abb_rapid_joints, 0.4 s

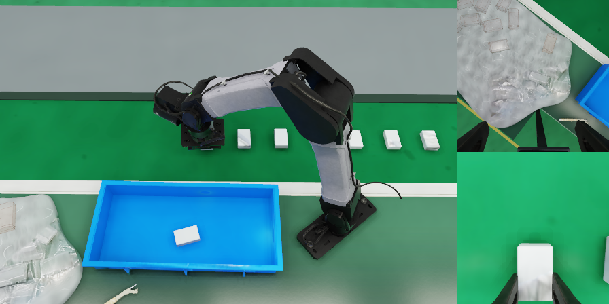R joints 26 110 73 -43 20 59, 361 -191 23, 26 -23 -94, -58 -81 4, 34. L joints 12 77 98 -85 6 10, 275 354 295, 44 0 -90, 1 -100 0, 92. Camera -88 72 800, 42 -32 -85, -60 -80 0
T_ROB_R: MoveAbsJ [26.1,110.4,72.7,-43.2,19.6,59.5], vmax, fine, tool0;
T_ROB_R: g_MoveTo 34.1;
T_ROB_L: MoveAbsJ [12.3,77.3,98.4,-84.7,5.9,10.4], vmax, fine, tool0;
T_ROB_L: g_MoveTo 92.0;

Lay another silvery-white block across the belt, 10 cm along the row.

T_ROB_R: MoveAbsJ [25.8,109.8,71.4,-40.5,22.2,60.4], vmax, fine, tool0;
T_ROB_R: g_MoveTo 23.7;
